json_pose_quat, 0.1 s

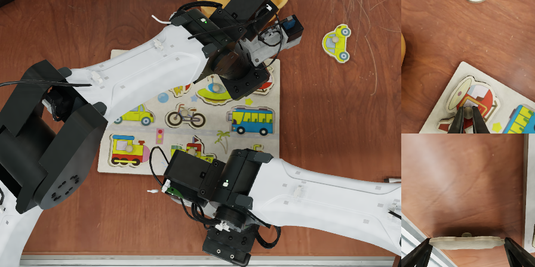R 113 -64 19, -2 -6 -100, 93 -36 1, 92. L 361 -89 27, 20 -38 -90, -88 -47 0, 11. Camera -2 5 850, 30 -1 -96, 0 -100 1
{"right": {"position": [0.113, -0.064, 0.019], "rotation": [0.021, 0.825, 0.564, -0.024], "gripper": 0.092}, "left": {"position": [0.361, -0.089, 0.027], "rotation": [0.113, 0.835, -0.503, 0.190], "gripper": 0.011}}

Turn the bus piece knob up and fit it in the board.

{"left": {"position": [0.360, -0.088, 0.020], "rotation": [0.112, 0.837, -0.503, 0.184], "gripper": 0.000}}
